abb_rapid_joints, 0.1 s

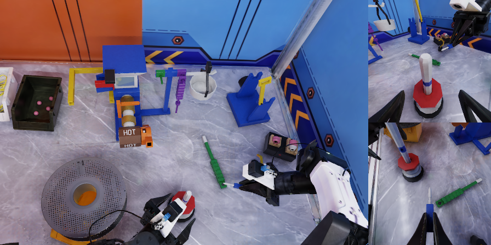R joints -29 85 54 -75 -46 -111, 220 -290 118, 19 72 -67, 97 -26 0, 11. L joints -78 96 36 42 -27 -8, 167 -102 115, 62 -72 -29, -76 -65 -1, 86. Camera 6 2 847, 50 -16 -85, -9 -99 14
T_ROB_R: MoveAbsJ [-29.0,85.2,54.3,-75.0,-46.1,-111.3], vmax, fine, tool0;
T_ROB_R: g_MoveTo 10.9;
T_ROB_L: MoveAbsJ [-77.6,96.1,35.6,42.5,-27.2,-8.1], vmax, fine, tool0;
T_ROB_L: g_MoveTo 85.9;

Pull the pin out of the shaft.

T_ROB_R: MoveAbsJ [-33.1,88.8,51.8,-65.9,-44.8,-106.2], vmax, fine, tool0;
T_ROB_R: g_MoveTo 0.0;
T_ROB_L: MoveAbsJ [-77.7,96.3,36.2,36.7,-27.3,-10.5], vmax, fine, tool0;
T_ROB_L: g_MoveTo 86.3;
